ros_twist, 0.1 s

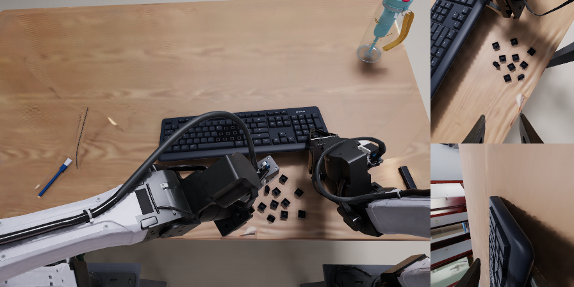R 330 -200 57, 85 9 -51, -51 -10 -86, 45. L 163 -19 133, 27 -44 -86, -86 -52 0, 36. Camera 1 -1 720, 44 5 -90, 1 -100 -6

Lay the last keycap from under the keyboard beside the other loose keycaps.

right_twist: {linear: {x: -0.011, y: 0.000, z: -0.056}, angular: {x: 0.00, y: 0.06, z: 0.01}}
right_gripper: {position: 0.046}
left_twist: {linear: {x: 0.000, y: 0.000, z: 0.000}, angular: {x: 0.00, y: 0.00, z: 0.00}}
left_gripper: {position: 0.038}
